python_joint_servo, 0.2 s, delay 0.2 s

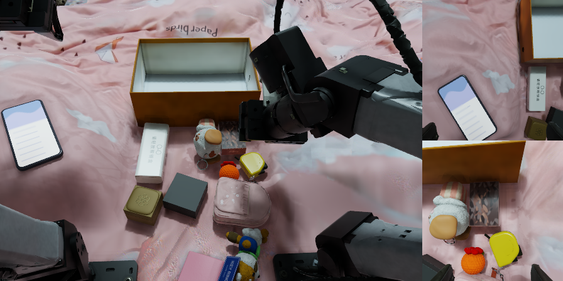R joints 32 56 42 -43 9 30, 228 -105 258, 52 15 -84, 4 -99 -15, 68. L joints 13 77 98 -85 7 12, 271 258 431, 46 -2 -89, -2 -100 1, 93. Camera -130 11 677, 62 -5 -78, -5 -100 2
right.servo_j([0.561, 0.979, 0.725, -0.758, 0.154, 0.523])
right.gripper.move(0.068)
left.servo_j([0.218, 1.337, 1.703, -1.476, 0.114, 0.206])
left.gripper.move(0.093)

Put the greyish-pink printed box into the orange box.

right.servo_j([0.626, 0.998, 0.657, -0.632, 0.208, 0.600])
right.gripper.move(0.067)
